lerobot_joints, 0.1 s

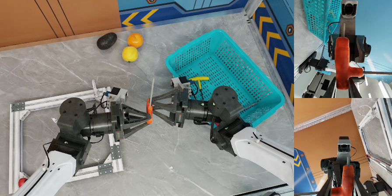R joints 18 94 40 47 -51 104, 344 -53 198, 35 94 -6, -32 6 -95, 36. L joints -27 102 55 37 68 -100, 307 -23 207, -8 -99 -7, 33 -9 94, 20. Camera 160 7 774, 34 -8 -94, -20 -98 1
{"right_j1.pos": 18.3, "right_j2.pos": 93.5, "right_j3.pos": 39.9, "right_j4.pos": 46.7, "right_j5.pos": -51.3, "right_j6.pos": 103.6, "right_grip.pos": 38, "left_j1.pos": -27.0, "left_j2.pos": 102.1, "left_j3.pos": 54.6, "left_j4.pos": 36.5, "left_j5.pos": 67.7, "left_j6.pos": -99.8, "left_grip.pos": 22}

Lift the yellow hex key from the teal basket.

{"right_j1.pos": 10.9, "right_j2.pos": 90.9, "right_j3.pos": 39.1, "right_j4.pos": 38.9, "right_j5.pos": -57.5, "right_j6.pos": 99.6, "right_grip.pos": 39, "left_j1.pos": -24.2, "left_j2.pos": 100.3, "left_j3.pos": 53.2, "left_j4.pos": 34.5, "left_j5.pos": 70.5, "left_j6.pos": -97.8, "left_grip.pos": 0}
